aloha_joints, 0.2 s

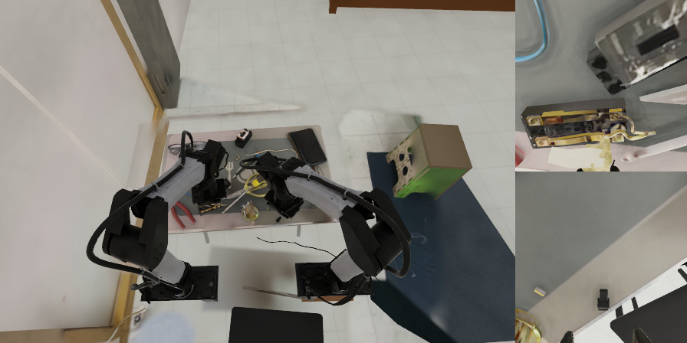R joints 36 90 57 -58 0 76, 207 -78 62, -1 -1 -100, -64 -77 1, 32. L joints -19 93 59 -58 1 -29, 243 144 55, -4 1 -100, 18 -98 -2, 13. Camera -91 -8 883, 47 0 -88, -3 -100 -2
[-0.333, 1.628, 1.023, -1.018, 0.013, -0.515, 0.14, 0.631, 1.569, 1.001, -1.018, 0.006, 1.325, 0.35]

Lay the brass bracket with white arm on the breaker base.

[-0.339, 1.605, 1.019, -1.013, 0.009, -0.501, 0.07, 0.640, 1.577, 0.994, -1.008, 0.005, 1.342, 0.35]
